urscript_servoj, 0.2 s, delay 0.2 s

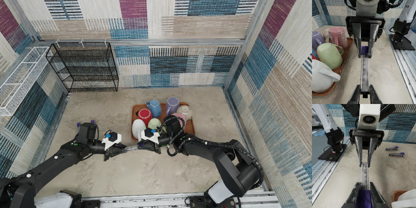R joints 33 87 41 17 -59 -28, 223 14 164, -9 96 -25, 99 10 2, 17. L joints -17 70 34 -14 58 43, 216 88 149, 7 -91 -40, -100 -9 4, 16. Camera -123 -58 883, 64 -1 -77, -3 -100 -2
servoj([0.5806, 1.5253, 0.7090, 0.3035, -1.0213, -0.4828]) # right
rq_move(208) # right
servoj([-0.2992, 1.2219, 0.6011, -0.2441, 1.0188, 0.7569]) # left
rq_move(211) # left

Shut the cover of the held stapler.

servoj([0.5819, 1.5253, 0.7040, 0.2913, -1.0094, -0.4745]) # right
rq_move(174) # right
servoj([-0.2989, 1.2190, 0.6070, -0.2329, 1.0249, 0.7531]) # left
rq_move(255) # left
